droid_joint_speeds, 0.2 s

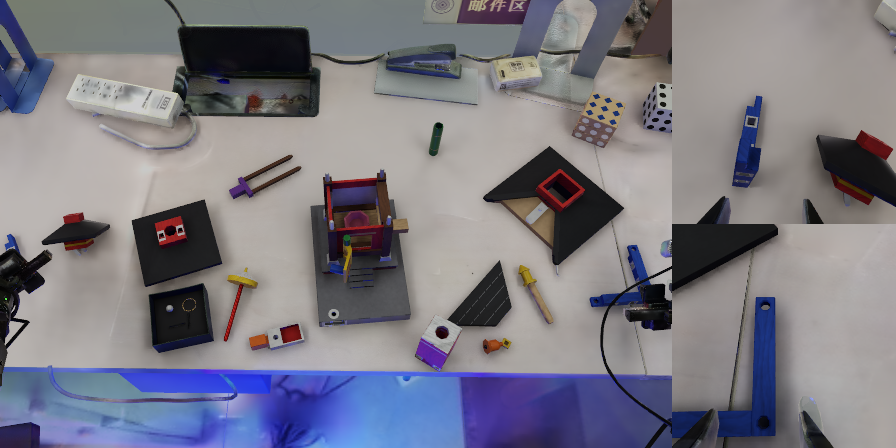R joints -34 90 41 -3 -25 -30, 338 -449 46, 69 4 -73, 7 -100 0, 39. L joints 24 77 36 7 1 -15, 356 454 106, 74 31 -59, 52 -82 23, 37. Camera 0 -2 862, 48 1 -88, -1 -100 -1

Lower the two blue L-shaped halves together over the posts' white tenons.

[0.00, 0.00, 0.00, 0.00, 0.00, 0.00, 0.56, -0.19, -0.15, -0.91, 1.32, -0.34, 0.35, 0.57]
